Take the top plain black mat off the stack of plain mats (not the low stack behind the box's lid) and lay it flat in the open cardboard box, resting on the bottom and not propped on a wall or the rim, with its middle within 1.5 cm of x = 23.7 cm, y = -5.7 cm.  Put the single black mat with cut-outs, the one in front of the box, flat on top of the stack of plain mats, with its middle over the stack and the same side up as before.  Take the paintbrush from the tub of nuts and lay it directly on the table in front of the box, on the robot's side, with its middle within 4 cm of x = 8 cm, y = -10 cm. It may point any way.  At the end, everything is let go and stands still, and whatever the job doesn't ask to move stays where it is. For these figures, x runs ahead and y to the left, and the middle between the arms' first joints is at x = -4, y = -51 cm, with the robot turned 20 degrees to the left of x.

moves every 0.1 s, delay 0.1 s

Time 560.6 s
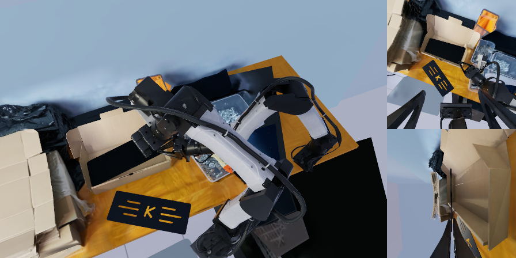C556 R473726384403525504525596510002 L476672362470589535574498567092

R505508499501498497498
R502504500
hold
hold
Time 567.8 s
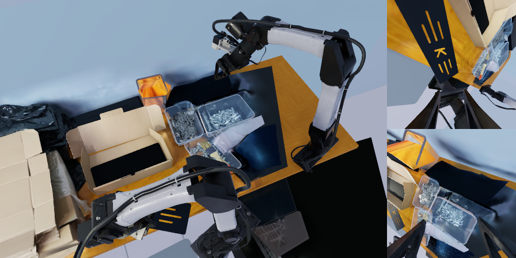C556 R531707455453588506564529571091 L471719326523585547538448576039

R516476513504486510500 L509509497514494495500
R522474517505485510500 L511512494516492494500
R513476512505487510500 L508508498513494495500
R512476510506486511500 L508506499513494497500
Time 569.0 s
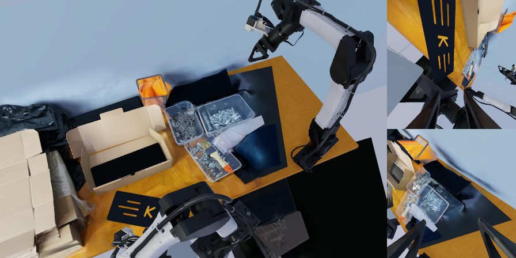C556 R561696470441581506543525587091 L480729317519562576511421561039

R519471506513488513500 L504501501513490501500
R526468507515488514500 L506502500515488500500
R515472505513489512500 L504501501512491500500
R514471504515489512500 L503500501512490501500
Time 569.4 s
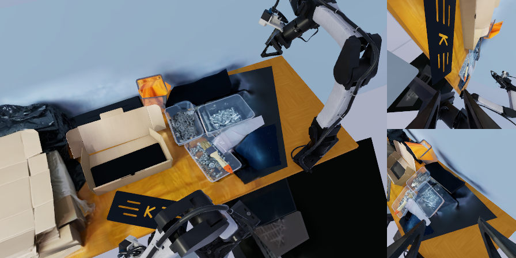C556 R571691472436576510536519591091 L483730316512553584504416553039

R519469504516490513500 L503501500514487502500
R520469504516491513500 L504501500514487502500
R514471503516491512500 L502508500516488502500
R508473502515491511500 L500515499517490503500
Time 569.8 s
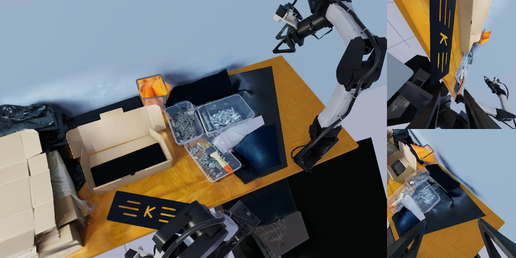C556 R579687473431571514532512594091 L485732315504545589498411545039

R502478501511493509500 L499512500513492503500
R497481501508494508500 L498513501510495504500
R493484501505495507500 L496513500507496505500
R493485502504496506500 L497516500508497504500
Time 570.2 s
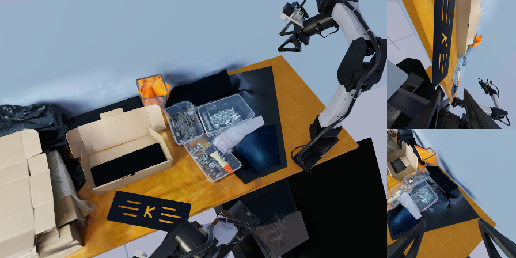C556 R583684473428567517526504596091 L486737315498532595495405531039

R494486502504497506500 L496513499506497504500
R494487502503498506500 L495511498505497504500
R495490501502498505500 L494508496503497504500
R497493501501499504500 L493509496502497504500
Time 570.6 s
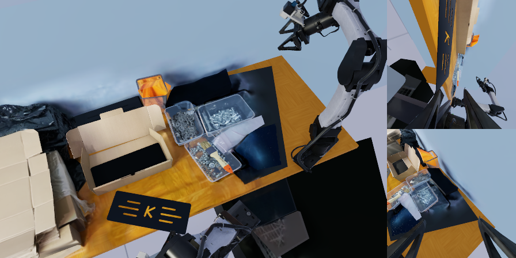C556 R582682473426565517524502597091 L487741316498524597495403524039

R498497501 L494509496502497504500
L494510496503497504500
L494509496503497503500
R500502501 L494507496502497503500
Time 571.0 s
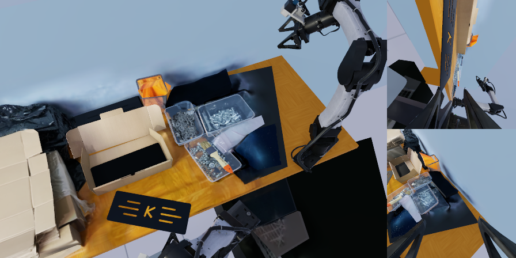C556 R581680473423562517524502597091 L487743316497521598496402521039

R501502501 L494504497500497503500
R501502501 L494502497500497503500
R500502501 L494502497500497503500
R500502501 L495502497500497503500
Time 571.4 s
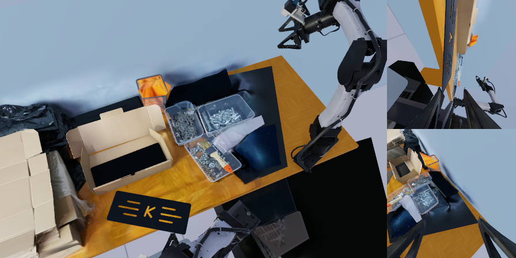C556 R581680473423562517524502597091 L487744316497520598496402520039

R500502501 L495502497500497502500
R501502501 L496501498500497502500
L497501499
L498500499
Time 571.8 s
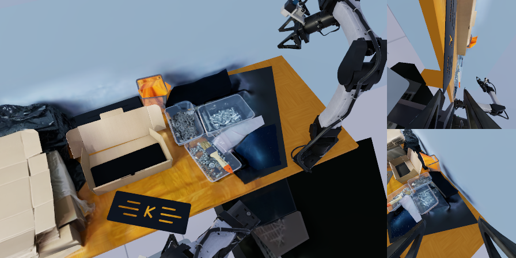C556 R581680473423562517524502597091 L486744315495520598498402520039

hold
hold
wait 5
L500503503
L500506505
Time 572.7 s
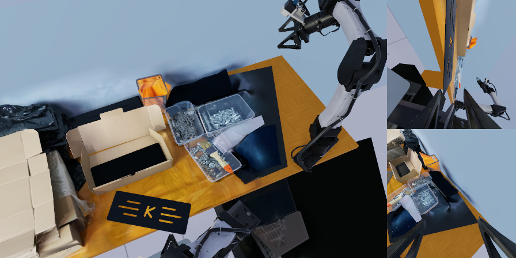C556 R581680473423562517524502597091 L485745315493520598498402520039

L499509510
L500510516
L500507521502500498500
L501503523503500496500
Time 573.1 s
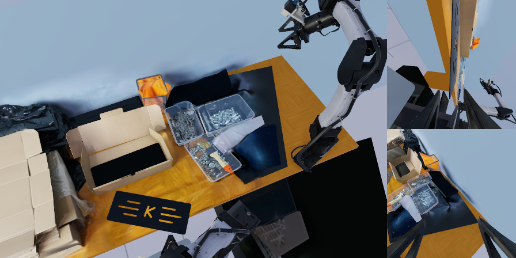C556 R581680473424562517524502597091 L484748316492522597501403522039

L500500520503500496500
L501499517502499496500
L501498515502499496500
L501497515502500496500
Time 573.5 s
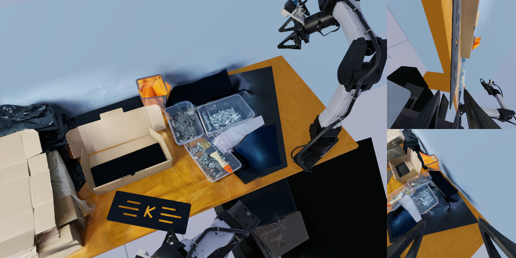C556 R581680473424562517524502597091 L484750321493521597501402521039

L501497513501500497500
L501497513501500497500
L501496512501500497500
L501496509
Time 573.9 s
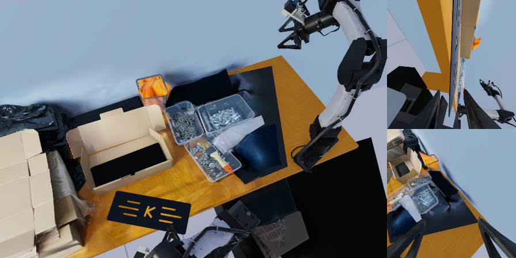C556 R581680473424562517524502597091 L484750324493521598500402521039

L501496507
L501496505
L502496505
L502496505
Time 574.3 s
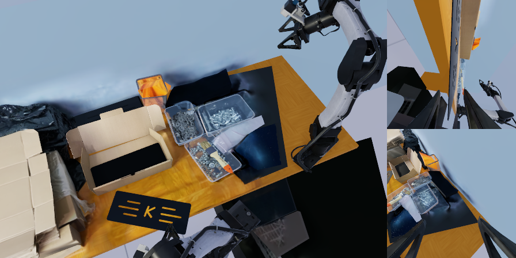C556 R581680473424562517524502597091 L484750324493520598500402520039

L502496505
L501496503
L500497501
L499498500
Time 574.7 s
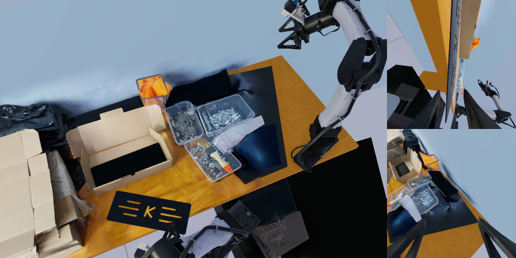C556 R581680473424562517524502597091 L485749326493519598498402519039

hold
hold
hold
hold
L500499500500500500461
